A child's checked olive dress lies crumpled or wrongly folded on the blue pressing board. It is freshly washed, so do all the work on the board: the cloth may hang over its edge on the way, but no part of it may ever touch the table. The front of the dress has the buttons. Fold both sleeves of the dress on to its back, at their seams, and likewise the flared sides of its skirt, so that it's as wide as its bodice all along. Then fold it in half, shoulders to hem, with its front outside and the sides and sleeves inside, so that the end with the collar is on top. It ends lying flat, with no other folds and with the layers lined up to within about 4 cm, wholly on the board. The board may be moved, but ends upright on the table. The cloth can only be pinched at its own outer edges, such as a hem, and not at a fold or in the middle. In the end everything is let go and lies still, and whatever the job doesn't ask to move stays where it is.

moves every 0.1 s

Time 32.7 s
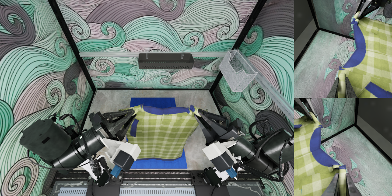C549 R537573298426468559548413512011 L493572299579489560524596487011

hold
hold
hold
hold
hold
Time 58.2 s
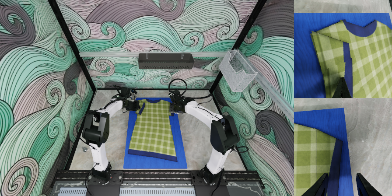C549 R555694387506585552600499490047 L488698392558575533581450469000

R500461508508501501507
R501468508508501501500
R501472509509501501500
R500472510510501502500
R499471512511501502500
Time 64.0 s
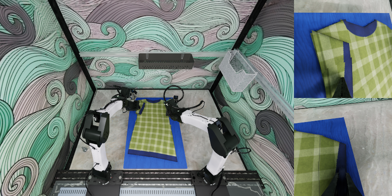C549 R551697388517568571598494481011 L488698392558575532581450469000

R501491498498500474490
R503488498497500472490
R502485499498500472490
R499480499499499472490
R496475500500499473490
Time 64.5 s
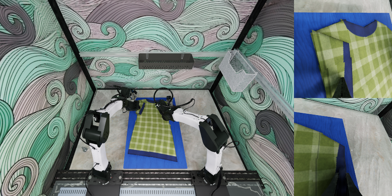C549 R551696387539561568591461483011 L488698392558575532581450469000

R490469502502498476490
R484463504504498479490
R478459505507497486490
R474459505507496491490
R471464505507495496490
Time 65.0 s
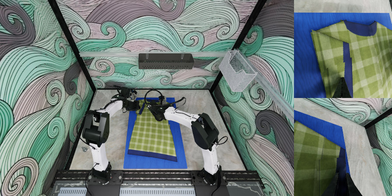C549 R545690387550551570579440487011 L488698392558575532581450469000

R471467505507494497490
R475471506507495496490
R477473507507495496490
R478477508506495496490
R479480507505495497490
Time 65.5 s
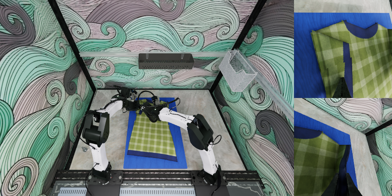C549 R535688386547547574576435493011 L488698392558575532581450469000

R485480507506497498490
R487481508506498499490
R489481509507498500490
R489482509507498501490
R490481508507498502490
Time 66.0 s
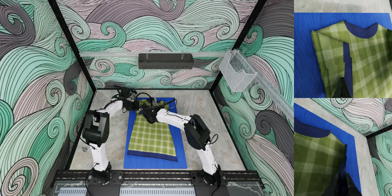C549 R532690386546547576574432497011 L488698392558575532581450469000

R491482508507499502490
R492485508506499501490
R492488507506499501490
R493487507506499501490
R494484507506499502490
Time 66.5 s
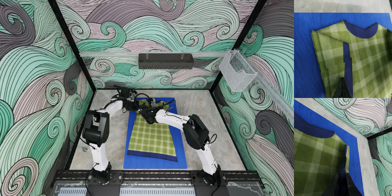C549 R530691387545546576573432499011 L488698392558575532581450469000

R495483507506500502490
R497484506506500502490
R497484506506500502490
R497483506506500502490
R498484505505500502490
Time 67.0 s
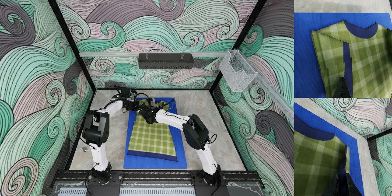C549 R529690388544545578573432498011 L488698392558575532581450469000

R499486504504500502490
R499487503504500502490
R499488502503501502490
R500490501502501502490
R500491500
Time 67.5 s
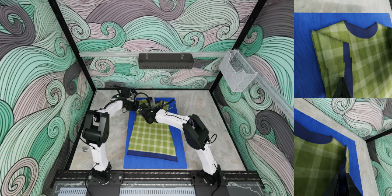C549 R529689388544543579573432496011 L488698392558575532581450469000

R500492500
R500494500
R500494500
R500497500
hold
